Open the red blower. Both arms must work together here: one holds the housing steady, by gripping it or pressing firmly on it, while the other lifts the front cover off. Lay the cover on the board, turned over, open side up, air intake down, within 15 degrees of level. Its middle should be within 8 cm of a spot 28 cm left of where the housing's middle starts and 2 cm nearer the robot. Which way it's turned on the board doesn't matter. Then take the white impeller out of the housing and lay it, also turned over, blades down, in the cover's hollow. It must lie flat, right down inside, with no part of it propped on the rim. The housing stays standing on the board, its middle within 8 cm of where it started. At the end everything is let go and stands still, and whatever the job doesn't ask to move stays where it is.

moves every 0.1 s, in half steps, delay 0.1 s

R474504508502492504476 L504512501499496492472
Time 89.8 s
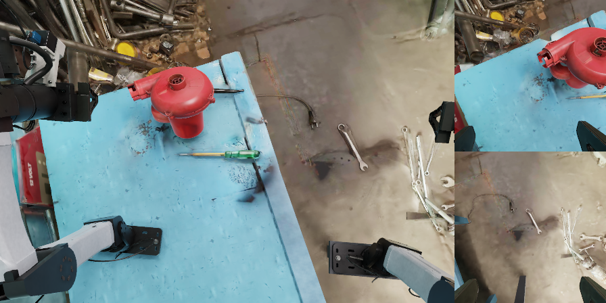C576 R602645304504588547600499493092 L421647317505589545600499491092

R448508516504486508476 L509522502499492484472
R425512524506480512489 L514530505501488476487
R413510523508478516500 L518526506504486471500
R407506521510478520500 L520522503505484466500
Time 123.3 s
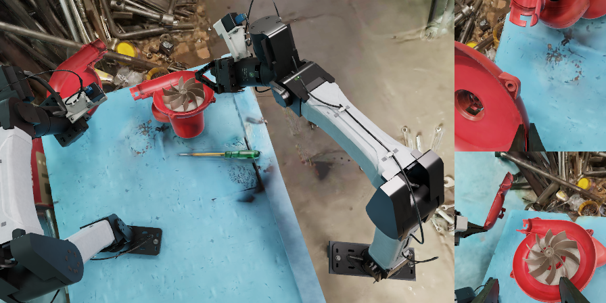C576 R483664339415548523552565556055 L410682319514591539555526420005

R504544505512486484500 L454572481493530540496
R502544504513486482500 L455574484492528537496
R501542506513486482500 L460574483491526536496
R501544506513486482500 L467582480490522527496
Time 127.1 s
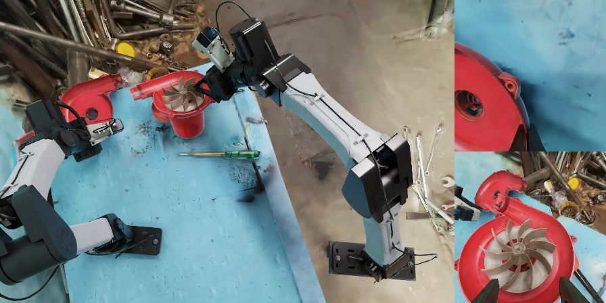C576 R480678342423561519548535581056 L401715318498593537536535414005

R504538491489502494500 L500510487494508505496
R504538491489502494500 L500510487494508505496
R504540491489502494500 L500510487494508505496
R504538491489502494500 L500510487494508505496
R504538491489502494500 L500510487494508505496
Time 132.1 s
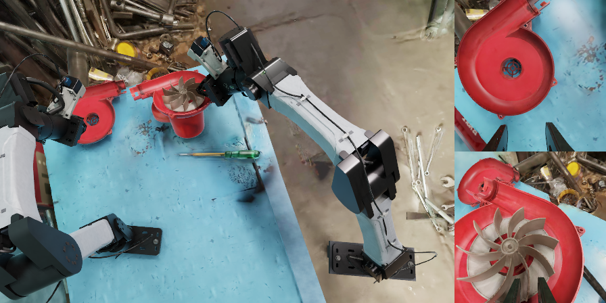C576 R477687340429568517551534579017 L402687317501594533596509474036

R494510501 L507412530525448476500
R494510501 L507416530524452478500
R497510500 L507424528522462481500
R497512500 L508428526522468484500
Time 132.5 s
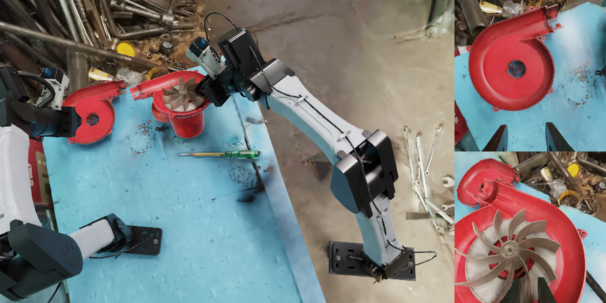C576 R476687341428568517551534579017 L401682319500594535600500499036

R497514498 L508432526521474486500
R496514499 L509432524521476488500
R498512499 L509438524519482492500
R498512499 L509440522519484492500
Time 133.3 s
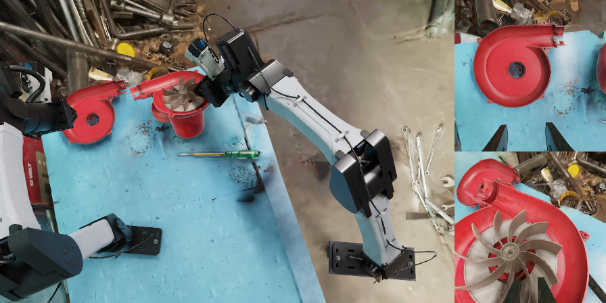C576 R476688341428567517551534579017 L401677319500593537598492520036

R500512500 L509448522518498499500
R501510498 L510450520518500499500
R501510498 L510450520517502500500
R501510498 L508450519517502500500
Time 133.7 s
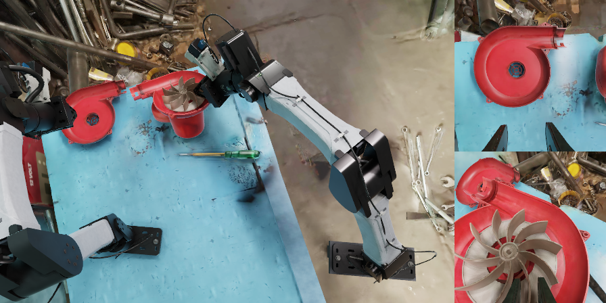C576 R476689341428568517551534579017 L401677320500593537597491522036

R501510498 L509450522517502500500
R501510498 L509450522519502502500
R501510498 L509450522517502500500
R501510498 L508452519517502500500
R501510498 L510452520517504500500
R501510498 L510452520517504500500
R501510498 L508452519517504500500
R501508498 L508452519517504500500
R500500500500500500500 L500500500500500500500
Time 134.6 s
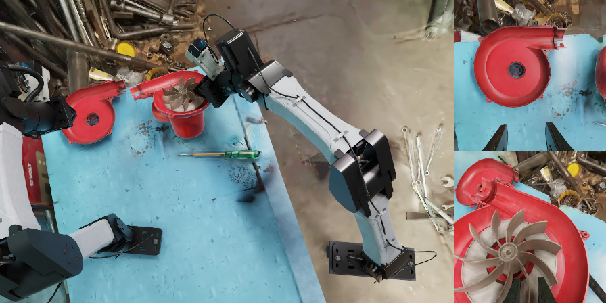C576 R476689341429568517552534579017 L401677320500593538597491523036

R500500500
hold
L503494502
L504490505
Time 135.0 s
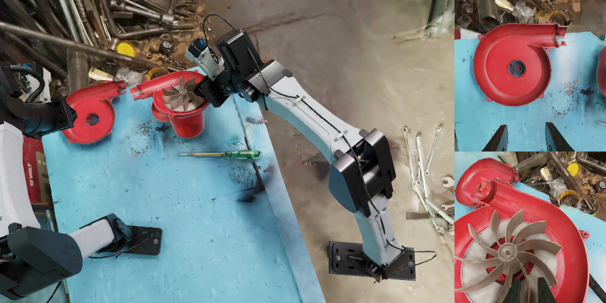C576 R476689341428568517552534579017 L401678319500593536597491523036

L504490505
R500500500500500500483 L510482503504498495490
R500502500500500500483 L516474502504494491490
L524458505508486483495
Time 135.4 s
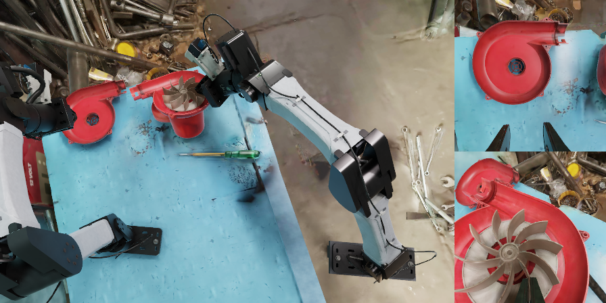C576 R475689341428568518552534579004 L402678318501594534597490524027

L529440512511482478500
R500496500 L533424520515478474500
R500490503 L535420524518478473500
R500472510 L538424523516478472500
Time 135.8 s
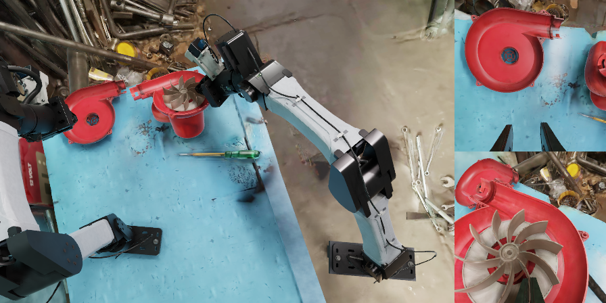C576 R475689341428568518552534579004 L405673316507594533592481535027

R500452517500500503497 L542426521514478471500
R496432519503504512497 L543424520516476469500
R494414518505508524497 L543424520516476469500
R492406507504514535497 L544422518516476469500
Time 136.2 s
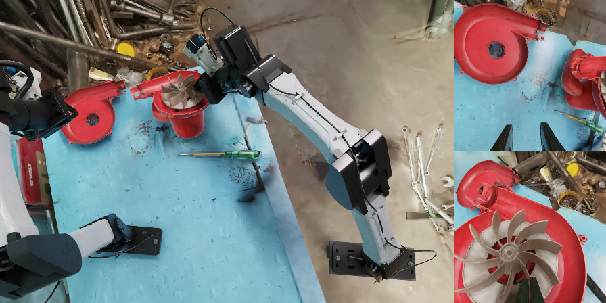C576 R474686343428567519552535578004 L410666316515593535583469546027

R493396492503518542497 L545422516514478468500
R500390477498518546497 L544422515514478468500
R502378474498520549497 L544424515514478468500
R498378469497520550497 L545424514513478470500
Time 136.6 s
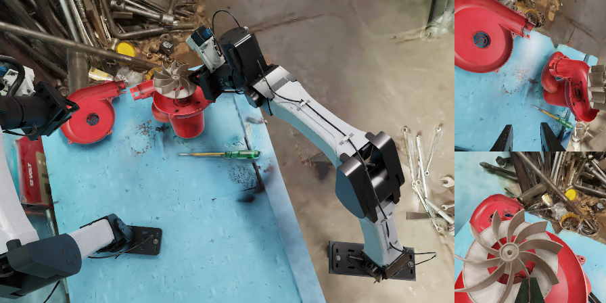C576 R472677345418548531552543574004 L415659316523590538572458555027

R496386465496518549497 L546424512513478470500
R497394468494520548497 L546422512514476468500
R500400473494522545497 L546424509512476467500
R500404480495524546497 L548422506512476467500
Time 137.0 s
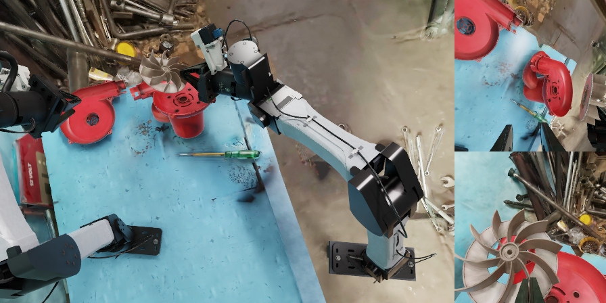C576 R469665340411526538545555570004 L420652317529586542558449564027

R499406484497526548497 L549418504514478468500
R494416488497526548497 L552418501514478468500
R490428490495526546497 L556416499514478468500
R486436495495528546497 L561414498514478468500
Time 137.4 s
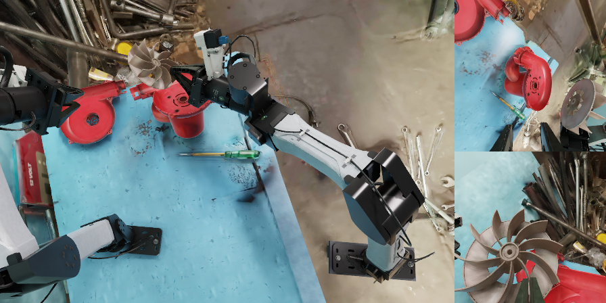C576 R464652337412498548536565567004 L426645318536581547540442570027

R483456500494528545497 L563412500514476468500
R480482507492528544497 L564412501512476467500
R476500515490528540497 L566412502512474467500
R478496516490528540497 L564416501512474467500
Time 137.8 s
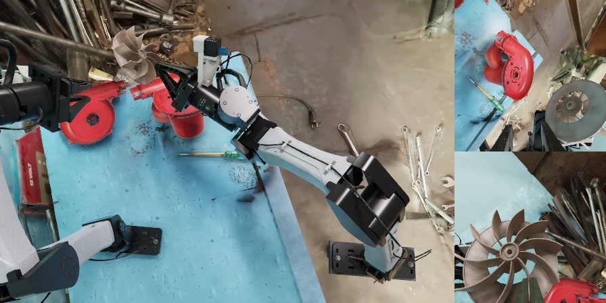C576 R459649335420480556527572564004 L434638319540576551526437573027

R482472517494528541497 L557420498513476470500
R492452514498524536497 L542430497511478476500
R498450513499522532497 L534436495510480480500
R500454513501518528497 L528440496510484483500
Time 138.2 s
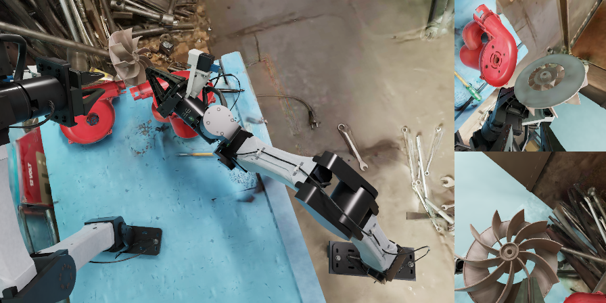C576 R455649335430469565521577560004 L442633319543572555512435575027

R497462510502516524497 L525442496512486484500
R497470508501512518497 L521442496514488488500
R498470506501510518497 L519444494514490488500
R498466506502510517497 L518444493516492489500
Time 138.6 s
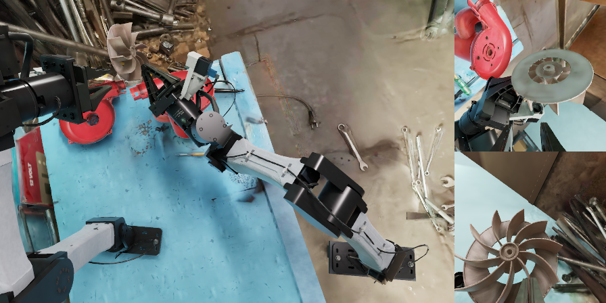C576 R453648336437463568518579559004 L445631320543570557503436576027

R498466506502510517497 L518444493516492489500
R500468503502508514497 L516446492516494492500
R502470501503506512497 L513448492515496494500
R503470502503506512497 L510448493516496495500
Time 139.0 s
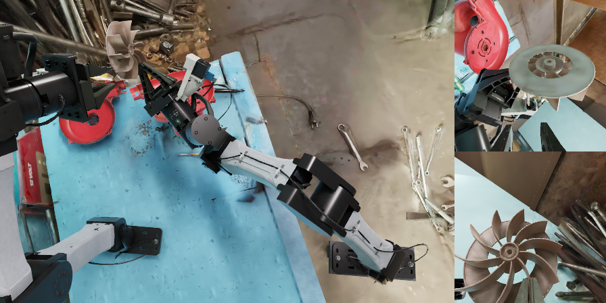C576 R452647336441460570516580558004 L447629320543569558499436577027

R502470504503504510497 L508450493516498495500
R503472502502504507497 L508454493515500496500
R503472502502502507497 L506454492515500496500
R502472501504502505497 L506456492515500496500
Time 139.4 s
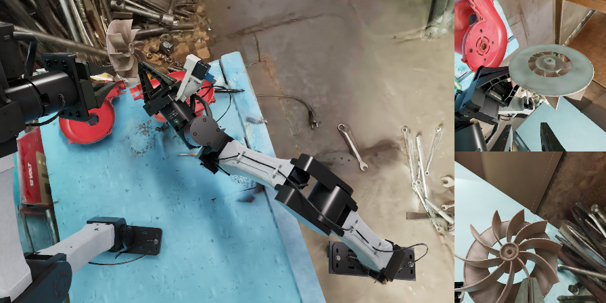C576 R452647337443459571515580558004 L447629320543568559498435576027

R503472500504500505497 L506458492515500496500
R503472500504500505497 L506458492515502496500
R502474501504500505497 L507458490515502496500
R502474501504502505497 L507458490515502496500
R502474501504502505497 L506458492515502496500
R503474500504502505497 L508458493515502496500
R503474500504500505497 L507458490515502496500
R503474500504500505497 L507458490515502496500
R503474500504500505497 L506458492515502496500
R503474500504502505497 L506458492515502496500
R500500500500500500497 L500500500500500500500
R500500500
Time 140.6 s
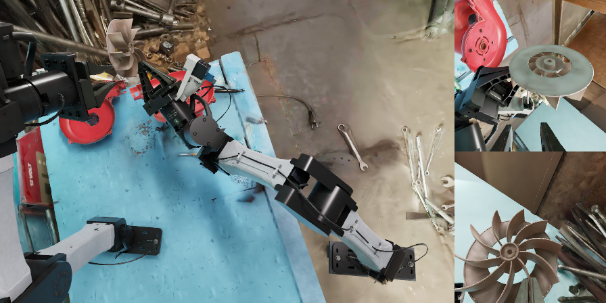C576 R452646337443459571515580558004 L447629320543568559497435576027

hold
L504496498
L502492497
L502492497
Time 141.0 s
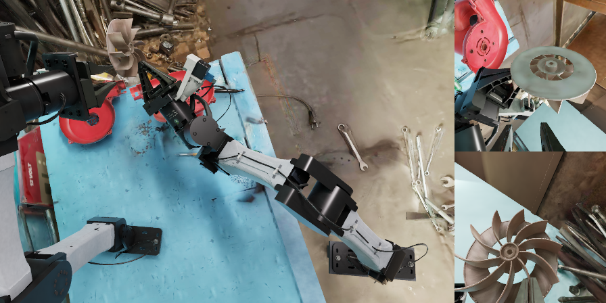C576 R452646337443459571515580558004 L447629321542569559497436577027

L506496502505502496500
L508498506508502493500
L511498508510502490500
L515492504512504487500
L514486498511504486500
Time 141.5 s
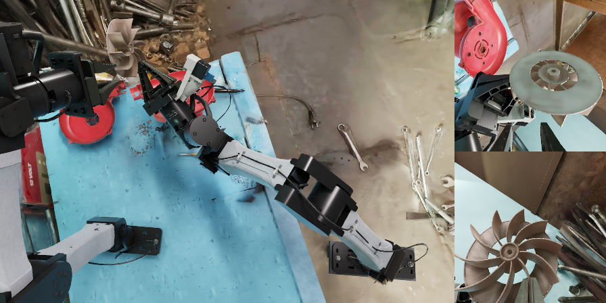C576 R452646337443459571515580558004 L447633323543567560496435576027

L514484495511504486500
L511484498511504486500
L510484497510504487500
L509482494507502490500
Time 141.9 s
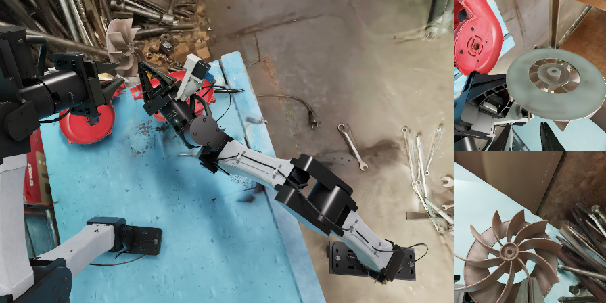C576 R452646337443459571515580558004 L449634324547564561494433574027

L508478493508502493500
L508476493508502493500
L508476493508502493500
L508478493508502493500
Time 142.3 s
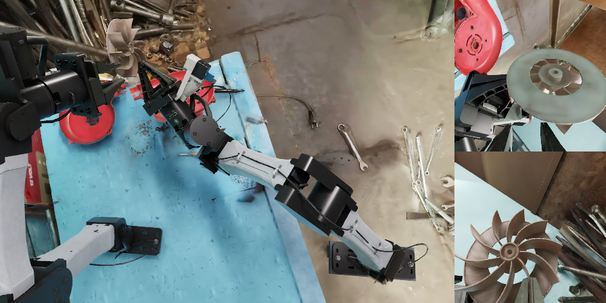C576 R452646337443459571515580558004 L449634324547564561494434575027

L508476493509502494500
L508478493509504494500
L506478492509504494500
L506478492506504495500
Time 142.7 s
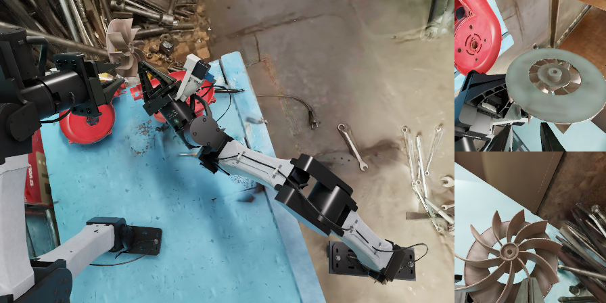C576 R452646337443459571515580558004 L449634324548564561493434575027

L506478492506502495500
L505476494508502496500
L505478494508502496500
L505476494508502496500
L505476494508502496500
L508482499508502496495
L510486503508502496495
L514490505508502496500
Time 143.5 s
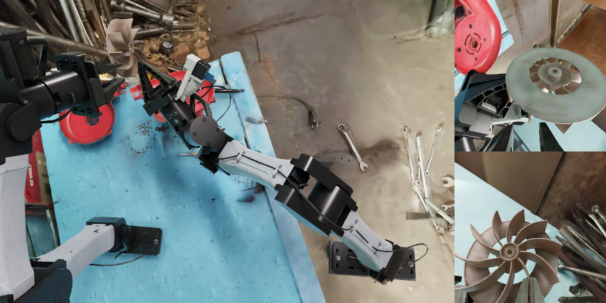C576 R452646337443459571515580558004 L449634325548563561493433574022

L514494505505502496500
L514494505505502496500
L512494507
L514494508
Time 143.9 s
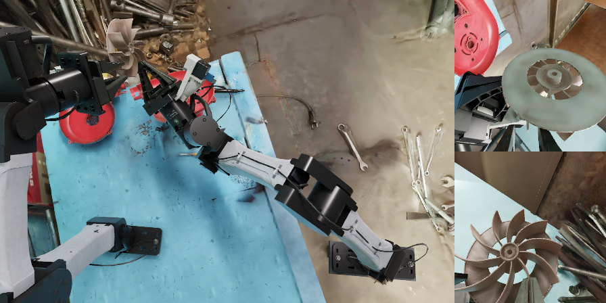C576 R452647337444459572515580558004 L450635326549562562493432573022

L511494506
L509494504
L508494503
L506492502
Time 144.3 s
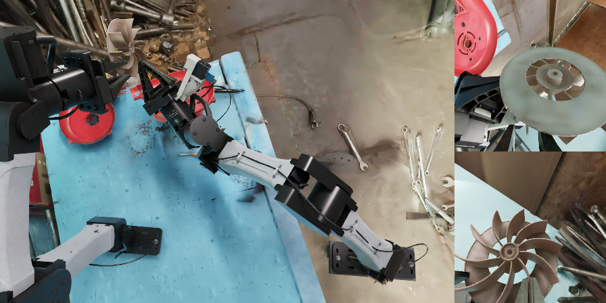C576 R452647337444459572515580558004 L451635327549562562493432573022

L506492502
L506492502
L506490502
L506490502
L506490502
L506490502
L504490501
L504490501
L504492501
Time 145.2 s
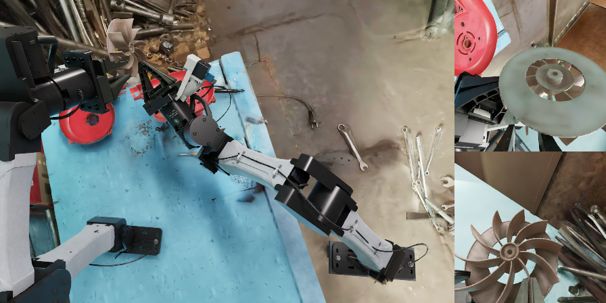C576 R452647337444459572515580558004 L451635327549562562493432573022

L504492501
L504492501
L504492501503502500478
L504492501503502500478
L504492501503502500495
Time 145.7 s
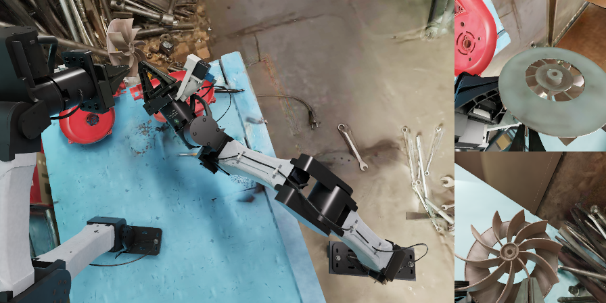C576 R452647337444459572515580557004 L451636327549562562493432573002

L504490501
L504490501
L504490501
L504490501
L504490501
L504490501
L504490501
L504490501
L503490500
L503490500
L503490500
L503490500
L502490501
L502492501
L503492500
L501490498
R498502499500500500515 L501492498
R498504499500500500515 L501492498
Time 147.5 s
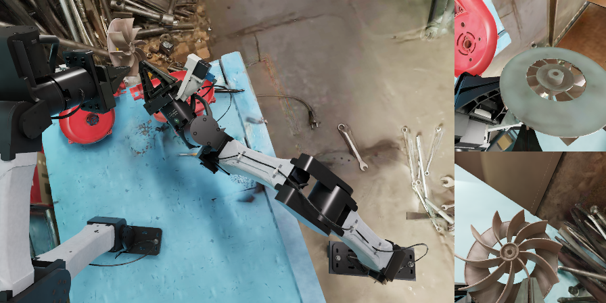C576 R452647337444459572515580558007 L451636327548562562494432573001

R506514489498500499511 L501492498
R516526479 L500492497
R532534467498500493500 L496492499
R547520458499500492500 L490490500
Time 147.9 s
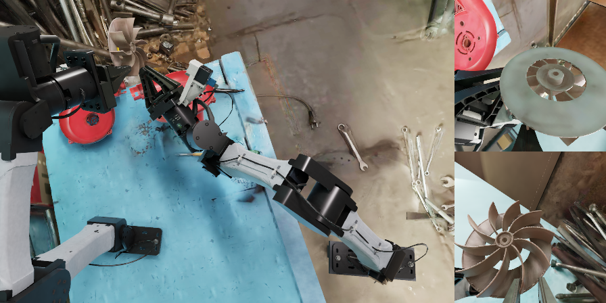C576 R454652333442460571516580558018 L452636327549562561494433574002

R558508466502500481500 L471488498502500504499
R563494472504496475500 L457492498501500508499
R567476480508494469500 L442510497499500522499
R570470487510492463500 L441522496499502532499
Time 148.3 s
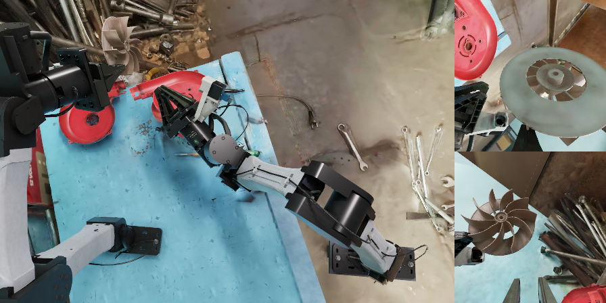C576 R463656326433473569528577558018 L447636327546565560496434575002

R575474496513492460500 L442530494500502543499
R572480497513490460500 L439536494500500553499
R569484492512488457500 L436542495498498556499
R567486490512488457500 L435546494496498559499
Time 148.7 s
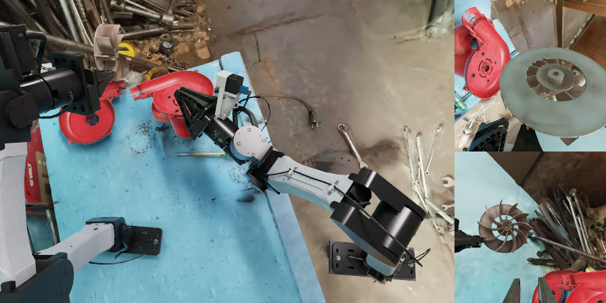C576 R473656325425487565541568561018 L440640326534573560508435575002

R568482489514488458500 L436552492494498561499
R568482489514488458500 L437558488492498561499
R568484489514488458500 L435566484488496563499
R568486489516488459500 L430564483488496563499
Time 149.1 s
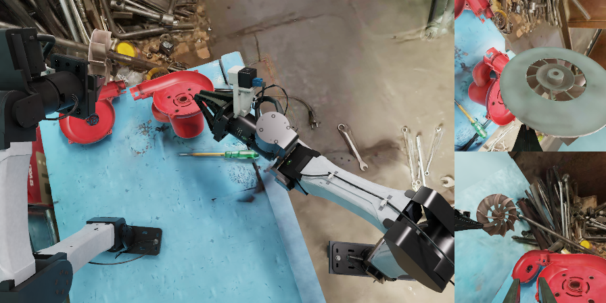C576 R485655322419509558553552567018 L433648326512581557527442577002

R567486490516488459500 L429562482490496563499
R569490492515488456500 L427558480490496563499
R562486494514490461500 L427564478490494563499
R554472498518490469500 L423568480490494563499
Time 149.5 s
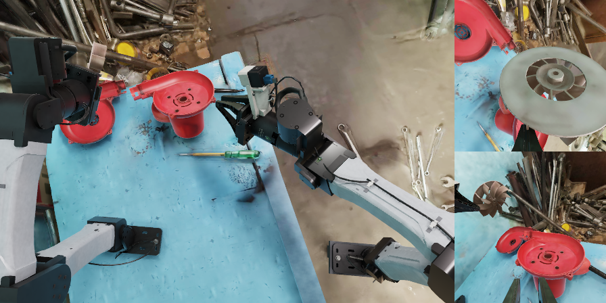C576 R495659319420529553560539570018 L427655326492583555540452578002

R540458503518492479500 L418576476489494564499
R534454508519494484500 L418578473488494563499
R522456511516498492500 L435554474488496549499
R518462513512500497500 L436554472488496549499
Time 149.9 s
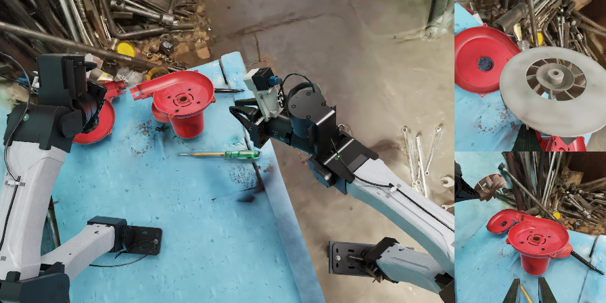C576 R499658317421536549560527575018 L418667325471580552549466580002

R515466514508502499500 L432558477490496553499
R515466514507504500500 L442552471488496546499
R512462514508504503500 L438556469484496548499
R511462516506504505500 L435558474489496552499
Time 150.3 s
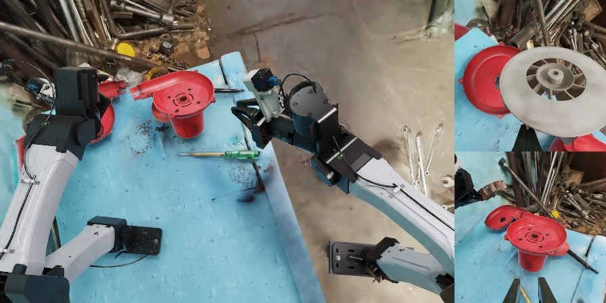C576 R500658317421538549559525577018 L412674325457574552554475580002

R511464516506506505500 L443552470486496545499
R511466516505506506500 L442558464482494544499
R511466516505506506500 L440558470486494545499
R511466516504506505500 L445556466484494541499
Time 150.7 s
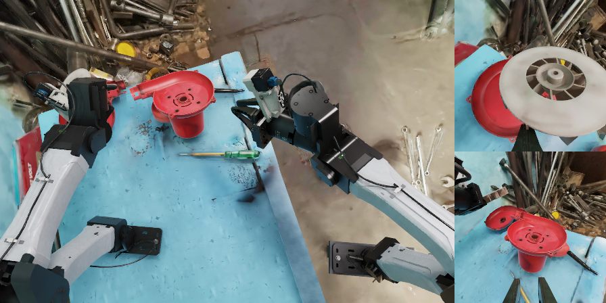C576 R500658317421537548559524577018 L407682325445564553558484580002

R511466516504506505500 L453560462481494536499
R511466516505506506500 L457556468483492530499
R512466517505506506500 L461558468482492527499
R511468516504506505500 L465548466482492521499
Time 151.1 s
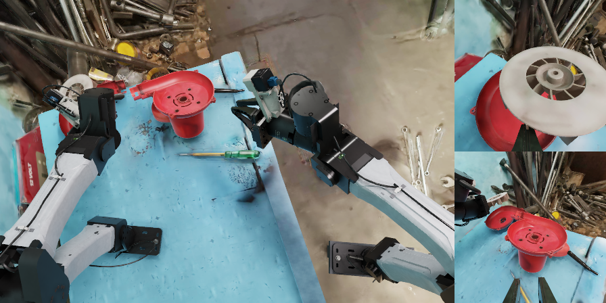C576 R500658317421537548559524577018 L404691325438559552560493580002

R511468516504506505500 L470540467484492518499
R511466516505506506500 L473534470488492513499
R511468516505506506500 L473536470489492512499
R511468516504506505500 L476536469489494512499
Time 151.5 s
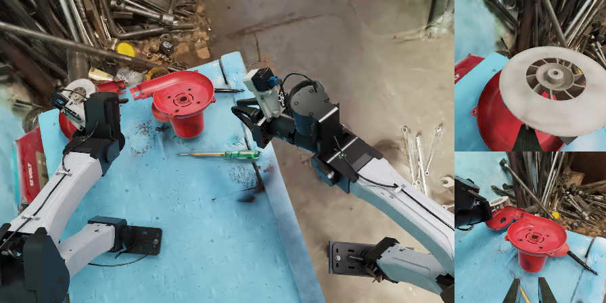C576 R500658317421537548559524577018 L403694324436558551560495580002

R511468516505506504500 L476536469487494510499
R511466516506506505500 L476532469487492510499
R511466516505506506500 L476530469487492510499
R511468516504506505500 L476530469490492510499
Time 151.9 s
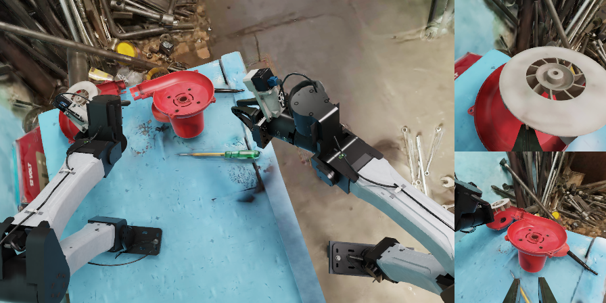C576 R500658317421537548559524577018 L403696324436558551560496580002

R511468516504506505500 L476526469490492510499
R511468516504506505500 L476522469488492509499
R511468516504508505500 L476516469490492510499
R511466516504508505500 L476516469490492510499
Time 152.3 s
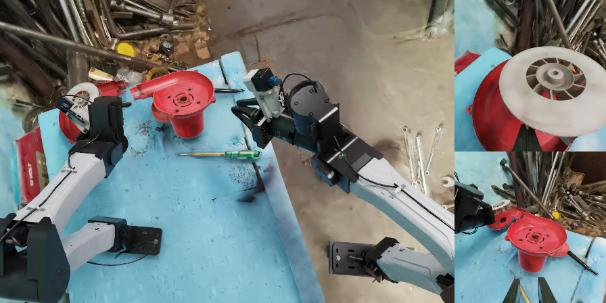C576 R500658317421537548558524577018 L403698324436558551560496580002

R511468516504508505500 L476516469490492510499
R511466516504508505500 L476514472490492510499
R511466516505508506500 L476514472490492510499
R511466516504506505500 L476514472490492510499
R511468516504506505500 L476514472490492510499
R511468516504508505500 L476514472490492510499
R511468516505508506500 L481512476491494508499
R511468516505508506500 L488508483494496505499
R511468516504508505500 L493504490
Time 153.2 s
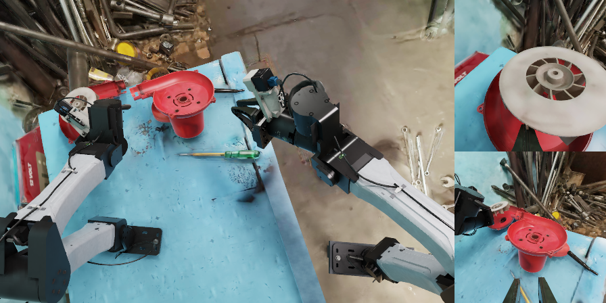C576 R500658317421537548558524578018 L400699321433557547558501581002

R512470517504508505500 L495502494
R511470516504508505500 L498504493
R511470516504508505500 L498504493
R512470517504508505500 L498504493
R511470516504508505500 L498504493
R511470516504508505500 L498504493
R511470516504508505500 L498504493
R511470516504508505500 L498504493
R511470516504508505500 L498502496
R511470516504506505500
